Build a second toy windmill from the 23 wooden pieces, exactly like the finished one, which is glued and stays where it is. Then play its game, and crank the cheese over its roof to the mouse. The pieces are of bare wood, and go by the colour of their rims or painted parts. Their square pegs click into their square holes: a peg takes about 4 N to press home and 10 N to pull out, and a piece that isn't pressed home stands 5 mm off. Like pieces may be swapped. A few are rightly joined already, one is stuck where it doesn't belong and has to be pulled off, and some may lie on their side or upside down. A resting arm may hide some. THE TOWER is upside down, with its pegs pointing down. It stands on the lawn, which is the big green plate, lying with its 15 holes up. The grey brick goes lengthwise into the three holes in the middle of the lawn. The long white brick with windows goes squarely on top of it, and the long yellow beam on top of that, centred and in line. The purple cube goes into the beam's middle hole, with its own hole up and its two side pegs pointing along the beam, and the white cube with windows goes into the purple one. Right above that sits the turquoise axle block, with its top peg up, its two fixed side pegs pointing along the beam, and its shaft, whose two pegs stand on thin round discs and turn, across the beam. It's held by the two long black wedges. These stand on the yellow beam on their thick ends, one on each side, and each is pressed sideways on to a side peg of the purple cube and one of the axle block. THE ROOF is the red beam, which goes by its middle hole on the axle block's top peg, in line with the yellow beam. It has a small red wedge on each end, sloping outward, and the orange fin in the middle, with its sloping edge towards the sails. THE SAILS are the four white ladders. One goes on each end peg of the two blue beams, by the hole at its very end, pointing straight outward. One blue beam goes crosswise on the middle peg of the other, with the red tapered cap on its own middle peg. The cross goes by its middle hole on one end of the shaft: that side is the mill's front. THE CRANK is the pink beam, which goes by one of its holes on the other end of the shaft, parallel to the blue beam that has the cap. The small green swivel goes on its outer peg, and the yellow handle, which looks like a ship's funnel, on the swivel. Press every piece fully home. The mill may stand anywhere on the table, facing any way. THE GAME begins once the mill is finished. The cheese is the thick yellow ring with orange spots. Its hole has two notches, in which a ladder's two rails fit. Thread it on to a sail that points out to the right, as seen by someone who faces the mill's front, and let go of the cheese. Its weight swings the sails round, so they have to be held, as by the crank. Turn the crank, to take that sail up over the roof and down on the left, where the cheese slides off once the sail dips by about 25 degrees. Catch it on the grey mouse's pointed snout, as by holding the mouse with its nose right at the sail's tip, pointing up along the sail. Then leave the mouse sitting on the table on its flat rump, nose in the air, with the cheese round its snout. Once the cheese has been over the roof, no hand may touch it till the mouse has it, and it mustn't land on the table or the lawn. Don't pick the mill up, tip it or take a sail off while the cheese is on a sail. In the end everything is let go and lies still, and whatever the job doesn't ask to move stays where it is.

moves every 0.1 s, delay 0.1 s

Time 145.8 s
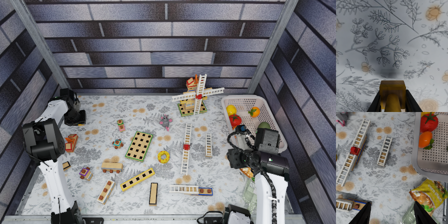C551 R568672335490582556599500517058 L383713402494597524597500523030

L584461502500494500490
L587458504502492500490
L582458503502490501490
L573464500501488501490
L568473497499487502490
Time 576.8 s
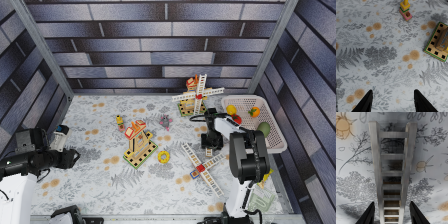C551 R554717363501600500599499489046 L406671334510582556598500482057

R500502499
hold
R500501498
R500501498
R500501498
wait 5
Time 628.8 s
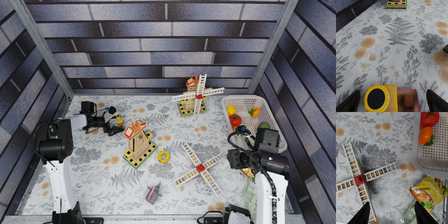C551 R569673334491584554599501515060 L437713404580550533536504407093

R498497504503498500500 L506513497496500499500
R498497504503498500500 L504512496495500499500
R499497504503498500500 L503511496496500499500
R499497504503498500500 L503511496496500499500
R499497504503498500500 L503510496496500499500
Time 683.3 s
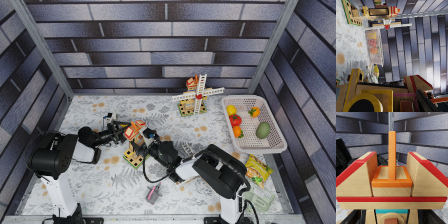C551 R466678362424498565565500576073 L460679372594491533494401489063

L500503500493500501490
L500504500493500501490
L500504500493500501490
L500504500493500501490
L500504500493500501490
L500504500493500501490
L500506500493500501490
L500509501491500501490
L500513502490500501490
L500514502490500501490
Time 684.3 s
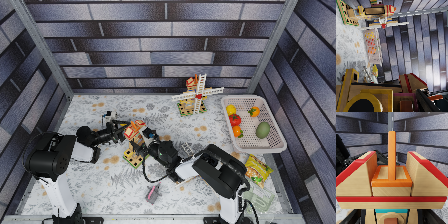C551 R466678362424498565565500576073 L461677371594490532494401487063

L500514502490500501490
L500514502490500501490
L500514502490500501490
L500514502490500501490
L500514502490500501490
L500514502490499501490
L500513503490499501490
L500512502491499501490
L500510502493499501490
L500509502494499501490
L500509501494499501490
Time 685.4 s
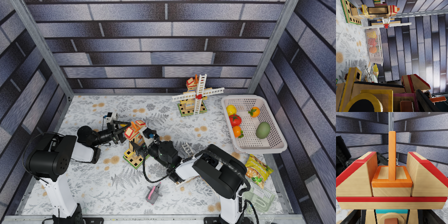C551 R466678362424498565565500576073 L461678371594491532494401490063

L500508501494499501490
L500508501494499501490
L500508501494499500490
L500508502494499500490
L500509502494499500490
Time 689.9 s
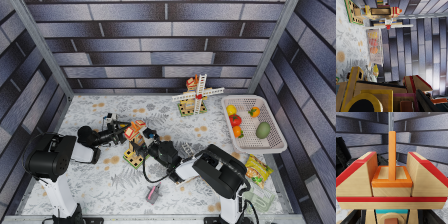C551 R466678362424498565565500576073 L460679372594493534494400494063

L500503501
L500502501
hold
hold
hold
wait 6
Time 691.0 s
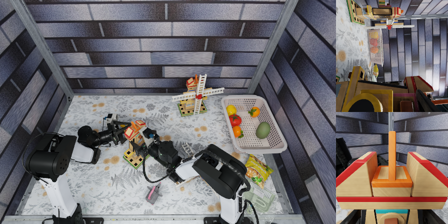C551 R466678362424498565565500576073 L460680372594493534494400495063

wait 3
L501500499
L502500499
L503500498
L503500498
L503500497
L503500496
L503500496
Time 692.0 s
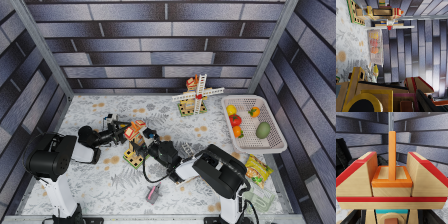C551 R466678362424498565565500576073 L461680372594493534494400495063

L504500496
L504500495
L504500495
L503500495
L502499496
L502499496
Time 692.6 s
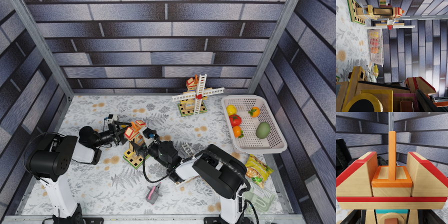C551 R466678362424498565565500576073 L461680372594493535494400496063

L502499496
L502499496
L502499496
L502499496
L501498497
L501497497
L501497498
L501497498
L501497498
L501497498
L496496502
L490496507502502501490
L491496507
L493496506
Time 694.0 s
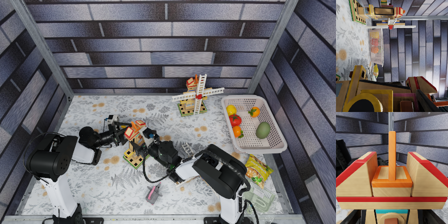C551 R466678362424498565565500576073 L460680372594493535494400496063

L497498503
hold
L498499502
L498499502
L498499502
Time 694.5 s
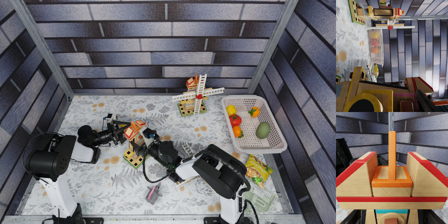C551 R466678362424498565565500576073 L460680372594493534494400496063

L498499503
L498499503
L498499503
L498499503
L498499503
L498499502
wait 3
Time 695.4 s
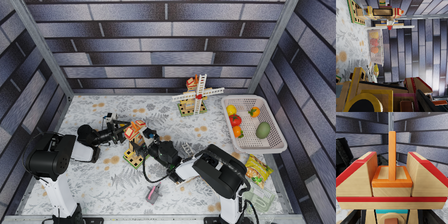C551 R466678362424498565565500576073 L460680373594493533495400495063

hold
L501500500
L502500498
L503501497500501500490
L504501495
L503500496
L503501496
L502501496
L502501497
L502501497
L502501497
L502500497
L502501496
L502501497
L502501497
L502501497
L502501496
L502501497
L502501497
L502501496
L502501496
L502500496
L502500497
L502500497
L502500497
L502500497
L502500497
L501500497
L500500497
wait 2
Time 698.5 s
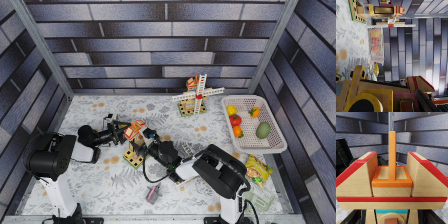C551 R466678362424498565565500576073 L460681372594494532495400497063

L500498499
L500498500
L500498500
L500497500
L500498500
L500498500
L500497500
L500498500
L500498500
L500498500
L500498500
L500498500
L501496499
L502495499502501500490
L502495499
L502495500
L501495500
L501495501
L500495501
L500495501
L500495501
L500495501
L500495501
L500495501
L500495501
L500495501
L500496501
L500497501
L500498500
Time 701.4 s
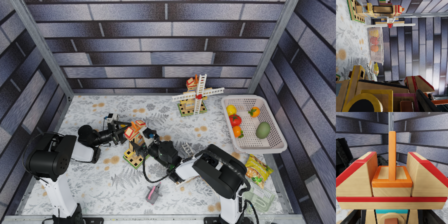C551 R466678362424498565565500576073 L461680372595493532495400495063

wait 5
L501500500
L502500499
L503501499
L504501498499501500490
L504501498
L503501498
L504502498499501500490
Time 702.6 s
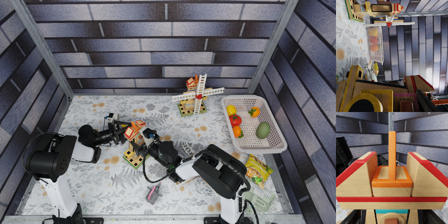C551 R466678362424498565565500576073 L461679371595493531495400494063

L504502497
L504502498
L504502498
L504502498
L504503498
L503502497
L503502497
L504503497
L504503497
L503502497
L503503497
L503503497
L503503497
L503503497
L504503497
L505503496499502500490
L506502496
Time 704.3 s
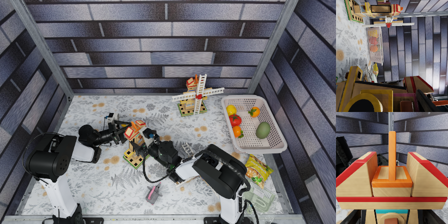C551 R466678362424498565565500576073 L462679372595493532494400494063

L506503495499503500490
L506503495499503500490
L506503495499503500490
L506503495499503500490
L506503495499504500490
L505503494499504500490
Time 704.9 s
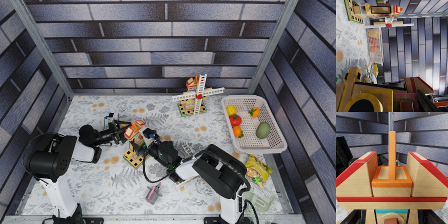C551 R466678362424498565565500576073 L462679372594493532494400494063

L505503494499504500490
L505503494499504500490
L505503494499504500490
L505503494499504500490
L505503494499504500490
L505503495499504500490
L505503495499503501490
L505503495500503501490
L505503495499503501490
L505503495499503501490
L504504495499503501490
L503504494499503501490
L503504494499503501490
L503505494499503501490
L502505494499503501490
L502505493498502501490
L502505493498502501490
L502505493498502501490
L502505493498502501490
L502505493498502501490
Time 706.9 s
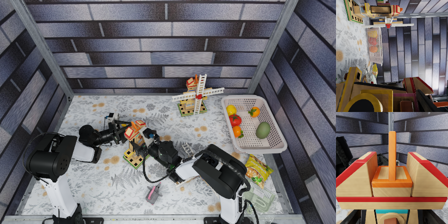C551 R466678362424498565565500576073 L462679372594493532494400495063

L502505494499502501490
L502504494499503501490
L502503494499503501490
L502503494499503501490
L502503494499503501490
L502503494499503501490
L502503494499503501490
L502503494499503501490
L502503494499503501490
L502503494499503501490
L502503494499503501490
L502503494499503501490
L502503494499503501490
L502503494499503501490
L501504493499503501490
L501504493499503501490
L501504493499503501490
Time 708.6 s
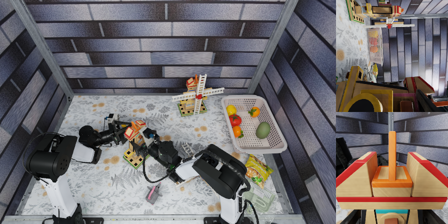C551 R466678362424497565565500576073 L462680371594493533494400496063

L502503494
L497502499
L497501500
L497502500
L497501500
L497502500
L497502500
L497502500
L497502500
L497501500
L497501500
L497502500
L501501495501501501490
R500499501 L505500490503502501490
R499498502 L508501485503505502490
R499498502 L511501481503508502490
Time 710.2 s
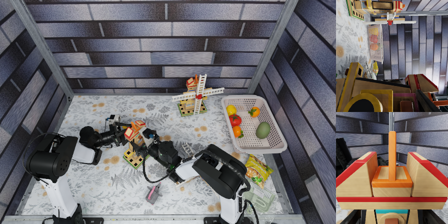C551 R466678362424497565565499576073 L463680369595493531494400496063

R499497503 L513502478503512502490
R499497504 L515502473504515502490
R499497504 L515502473503515502490
R499497504 L514502473503515502490
R500498502 L511502479503511502490
R501499502 L509501484502508501490
R501500501 L507501487502506501490
L507501487502506501490
L506501490502504501490
L504500493501503501490
L503500495501501500490
L501500498501500500490
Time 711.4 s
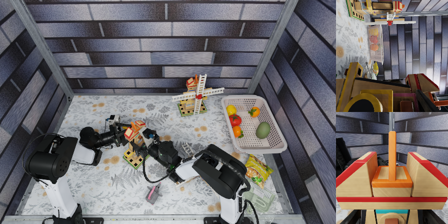C551 R466678362424497565565499576073 L463680369595493532495400496063

L500500501501498500490
hold
hold
hold
hold
hold
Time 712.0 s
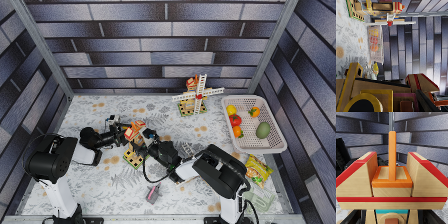C551 R466678362424497565565500576073 L463680369594493533495400495063

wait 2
L498500502
L495500504
L493500506
L493500506
L493500506
L493500506
L493500506
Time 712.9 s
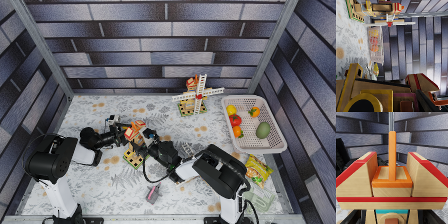C551 R466678362424497565565500576073 L463680369594493533495400494063

L495500505
L495500504
L496500504
L496500504
L496500504
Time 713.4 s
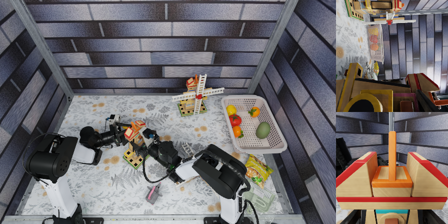C551 R466678362424497565565500576073 L463680369595493531495400494063

L496500504
L496500504
L496500504
L496500504
L496500504
L496500504
L496500504
L497500504
L497500504
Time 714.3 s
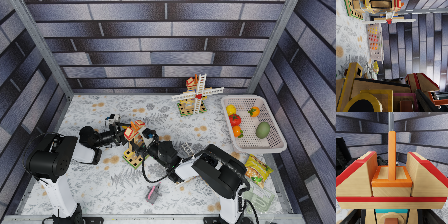C551 R465678362424498565565499576073 L463680369595493530495400494063

L497500504
L497500504
L497500504
L499500502
L501500500
L503500499
L505500497499498499490
L504500497
L504500497
L504500497499498500528
L504500497499498500528
L504500498499498500524
L504498501500497499500
L504497502500496499500
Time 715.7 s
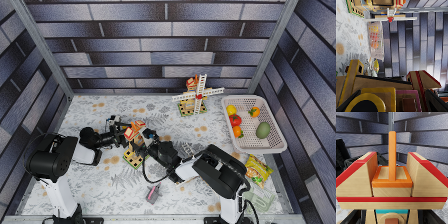C551 R465678362424498565565500576073 L463681368596494528495400495089

L503497502500496499500
L503498503499496499500
L503497503500496499500
L503497503500496499500
L503497503500495499500
L503497504500495499500
L503497504499495499500
L503497503500495499500
L503497504499495499500
L503497504499495499500
L503497504500495499500
L503497503499495499500
L503497504499495499500
L503497504499495499500
R500500500500500500521 L503497504500495499500
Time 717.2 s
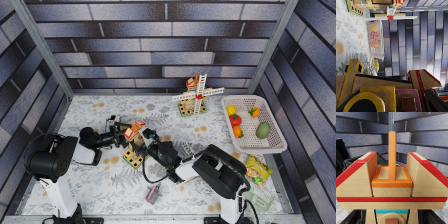C551 R466678362424497565565500576073 L463681367596494528495400495089

R500500500500500500521 L503497504500495499500
R500500500500500500519 L503497504499495499500
R498483502504500504500 L503497504500495499500
R497467503507500508500 L503497504499495499500
R497464503508500509500 L503497504499495499500
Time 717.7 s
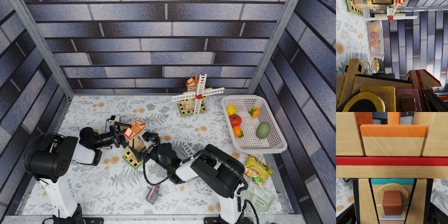C551 R467688361424509565565500576092 L463681367596494528495400495089

R497465503508500509500 L503497504499495499500
R497465503508500509500 L503497504500495499500
R497464503508500509500 L503497504500495499500
R497464503507500509500 L503497503500495499500
R497464503507500509500 L502497504500495499500
R497464503507500509500 L502497504500495499500
R496464503508500510500 L502497504500495499500
R496463503508500510500 L502497504500496499500
R497464503508500510500 L502497504500496499500
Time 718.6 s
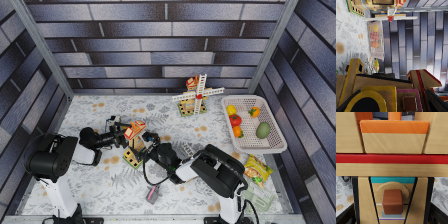C551 R467688361424509565565499576092 L463681367596494528495400495089

R497465503507500509500 L502496504500496499500
R497465503507500509500 L503496504500496499500
R497466503507500509500 L503496504500496499500
R497466503507500509500 L503496504500496499500
R497466503507500509500 L502496504500496499500
R497466503507500509500 L502496504500496499500
R497466503507500509500 L502497503500496499500
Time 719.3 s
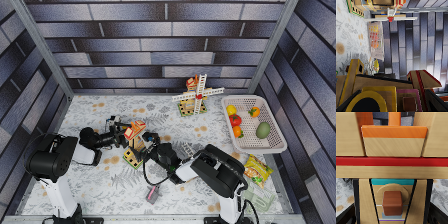C551 R466687361424508565565499576092 L463681368596494529495400495089

R497468502507500508500 L502497503500497499500
R498475501505500507500 L502497502500497500500
R499485500503500504500 L502497502500497500500
R500494500 L502497502
R500497500 L502497502500497500500
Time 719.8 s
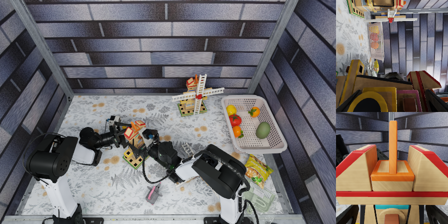C551 R466680362424500565565500576092 L463681368595494529495400496089

R500497500 L503497502501497499500
R500497500 L502497502501497499500
R500497500 L502496502501497500500
R500497500 L503497501
R500497500 L503497501
R500497500 L503497501
R500498500 L502497502
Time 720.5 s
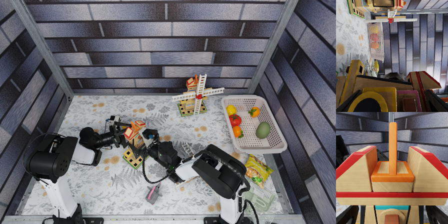C551 R466680362424499565565500576092 L463681368595494530495400496089

L503497501
L503497501
L503497501
R505500496 L497497499
R510500492 L491498498
R521501484 L484499496500497501500
R530506477 L479499496499496502500
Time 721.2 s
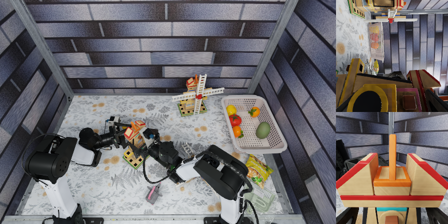C551 R468677360424497565565500576092 L461681367595494531495400497089

R548508487494503496500 L479497497498494504461
R562506500491506494500 L482498498496493506461
R576505514487508493468 L483501500494493507479
R579513518484507491468 L482502503494492508500
R575525517480505488482 L480502504495490509500
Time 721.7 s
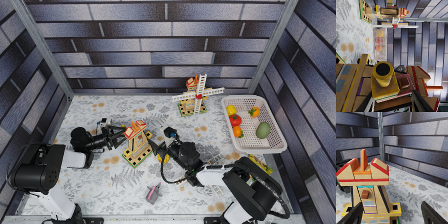C551 R495669363432498574574501568062 L453680366592502538501400504051

R570534513477503487500 L479502504495490509500
R560535506475501488500 L479505505493489509500
R554530501475501489500 L479508507492489509500
R545520497477500490500 L483509507491490509500
R542513494478501491500 L485507506492491508500
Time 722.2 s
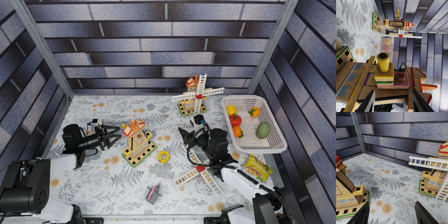C551 R524668370443517580582505557061 L446680367586514548509401511051

R538511490478501491500 L488505505494493508500
R536511487477502491500 L490504504495493507500
R533509482477503492500 L493502505496495506500
R531507479477503492500 L495500504497495505500
R531508473476504492500 L497499505499497504500
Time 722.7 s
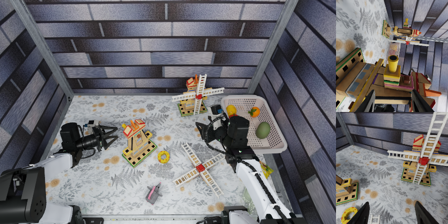C551 R541661369452534581587505549061 L443682367582523553515403519051

R532510470475505492500 L498497504500498503500
R534516461474507492500 L498496505
R535522454472508492500 L499495505
R535534443471510491500 L499494505503499501500
R534542436470511491500 L499494505503499501500
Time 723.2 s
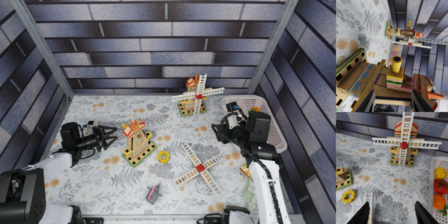C551 R557657358467553578593505536061 L443683367581525553516404521051

R529549435471511491500 L499494505503499501500
R525549438471510491500 L499494505503499501500
R518544450473508492500 L499494505503499501500
R514542459474508494500 L499494505503499501500
R508534471478506496500 L499494504503499501500
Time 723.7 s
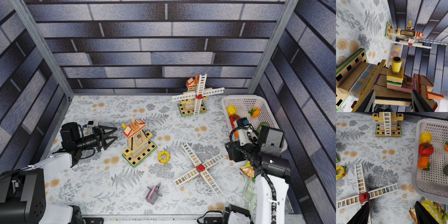C551 R567666340485573567598500522061 L443683367581525553516404521051

R505527479483505497500 L499495504
R503521485487503499500 L500496503
R501517489490502500500 L500496502
R499515491491501501500 L500497501
R498514492492500501500 L500497501
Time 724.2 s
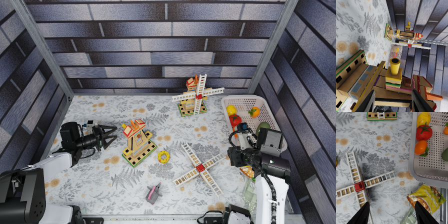C551 R569669337491578562599498517061 L442682367580525554516403520051

R498514492492500501500 L500497501
R497514493492500502500 L500497501
R497514493492500502500 L500497501
R497513493492500502500 L500497501
R497513493492500502500 L500497501
R497513493492500502500 L500498501
R497513493493500502500
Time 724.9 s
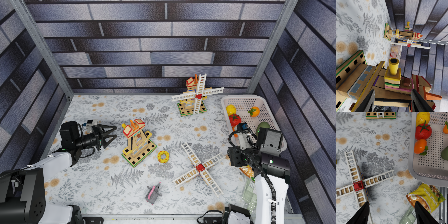C551 R569669336491578561599498517061 L442682368580525554516403520051

R497513493493500502500
R497511494494500501500
R498511494494500501500
R498510495494500501500
R498510495494500501500
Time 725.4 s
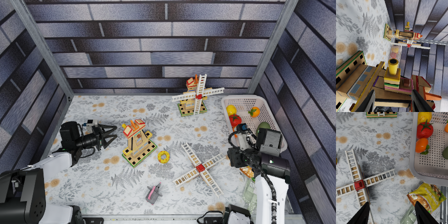C551 R569669336491579560599498517061 L442681368580524554516403519051

R498510495495500501500
R498509495495500501500
R499509495495500501500
R499509495495500502500
R498509495495500501500
R498509495495500501500
R499509496495500501500
R498509496495500502500
R498509496495500502500
R498508495496500501500
R498508495496500501500
R498508496495500502500 L507502507
R499510496495500502500 L513504514
R498509496495500502500 L516506519
R498508496496500501500 L516510519497499500500
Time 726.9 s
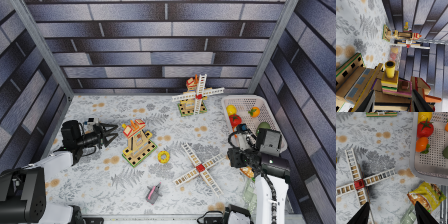C551 R569670336491580560599498517061 L445681371581524554518403516051

R498508496496500501500 L512510516496498499500
R498509496495500502500 L507508511497498499500
R499509496495500502500 L506508510497499499500
R498509496495500502500 L506509509496499499500
R498508496496500501500 L507509509496499499500
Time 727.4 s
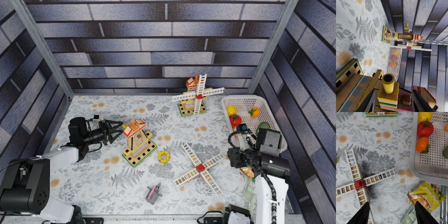C551 R569670336491580560599498517061 L448682375580524555518403516051

R498508496496500501500 L507510508496499499500
R498508496496500501500 L507510508496499499500
R498509496495500502500 L507510508496499499500
R499509496495500502500 L506509506496500499500
R499509496495500501500 L504509504496500499500
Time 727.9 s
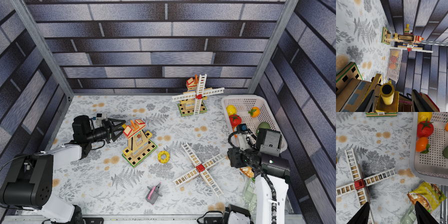C551 R569670336491580560599498517061 L451683378580524555519403516051

R498508496496500501500 L502509502496500499500
R498508496496500501500 L502509501496499499500
R498508496496500501500 L502509501496499499500
R499509496495500501500 L502509501496500499500
R499509496495500501500 L502509500495500499500
